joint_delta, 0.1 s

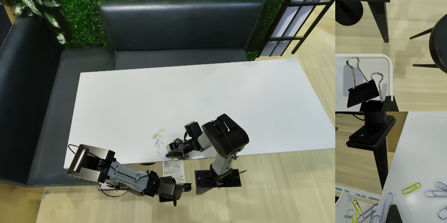R joints 28 100 15 19 -65 -62, 116 3 12, -26 88 -39, 96 28 0, 0. L joints -105 80 22 -9 -7 -16, -45 -19 -15, 2 -41 -91, -100 -4 0, 2. Camera -134 -10 965, 46 1 -89, -2 -100 -2

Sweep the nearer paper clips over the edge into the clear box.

R501499490508498511500 L500500500500501500498
